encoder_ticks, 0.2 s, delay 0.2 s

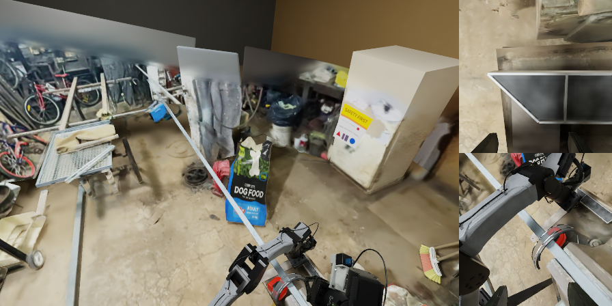R joints 29 100 121 -69 -21 12, 341 31 363, 37 62 -69, 52 -75 -40, 50. L joints -4 148 126 -51 7 14, 562 173 0, 28 -14 -95, -34 -94 4, 58. Camera -32 -7 1067, 54 57 -62, 73 -69 0
2379,3184,3428,1258,1806,2180,50,2002,3732,3480,1470,2124,2212,58

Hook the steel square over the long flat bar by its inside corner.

2379,3184,3428,1258,1806,2180,50,2002,3736,3489,1466,2124,2212,58
